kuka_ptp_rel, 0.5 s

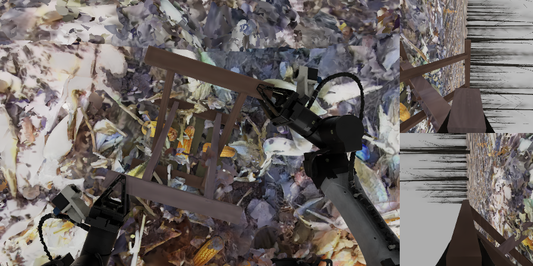R joints 9 109 70 39 -46 89, 501 -190 266, 57 82 -1, 0 -1 -100, 24. L joints -57 81 38 41 -39 -92, 306 107 265, 95 -31 -1, 2 1 100, 24. Camera 356 -3 823, 9 -9 -99, 0 -100 9

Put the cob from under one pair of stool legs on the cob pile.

R: PTP_REL {A1 0.29, A2 8.85, A3 12.47, A4 -4.17, A5 -7.86, A6 0.46}
R: GRIP(0.0)
L: PTP_REL {A1 -6.66, A2 5.82, A3 4.84, A4 0.06, A5 -14.89, A6 0.39}
L: GRIP(0.0)
